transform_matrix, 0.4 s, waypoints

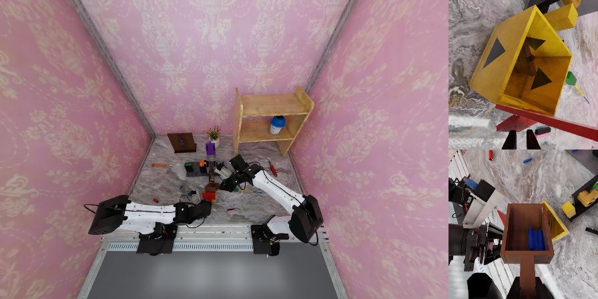R 191 -43 181, -6 67 -74, 75 -46 -47, 12. L 132 30 64, 53 -41 -74, 38 -67 64, 11. Camera -111 -54 898, 62 0 -79, 0 -100 0
right matrix: 0.654 0.754 -0.058 0.191 0.589 -0.460 0.665 -0.043 0.475 -0.470 -0.744 0.181; gripper: 0.012
left matrix: 0.762 0.376 0.527 0.132 0.617 -0.669 -0.414 0.030 0.197 0.641 -0.742 0.064; gripper: 0.011

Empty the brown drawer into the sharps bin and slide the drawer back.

right matrix: 0.664 0.747 -0.040 0.197 0.574 -0.474 0.668 -0.035 0.479 -0.466 -0.743 0.164; gripper: 0.000
left matrix: 0.762 0.376 0.527 0.132 0.616 -0.670 -0.414 0.031 0.197 0.640 -0.743 0.064; gripper: 0.010
